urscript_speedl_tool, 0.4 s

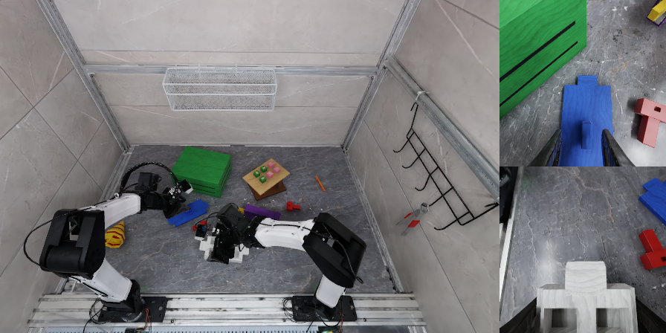R -122 814 315, -67 74 -1, 5 5 100, 78. L -250 812 490, 56 74 37, 51 4 -86, 37. Camera 877, 1 76 65, 100 -1 0

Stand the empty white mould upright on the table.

speedl(in_tool([-0.016, -0.017, 0.038, -0.02, -0.09, -0.13]), a=5) # right
rq_move(58) # right
speedl(in_tool([0.001, 0.000, -0.001, 0.00, 0.01, -0.01]), a=5) # left
rq_move(156) # left
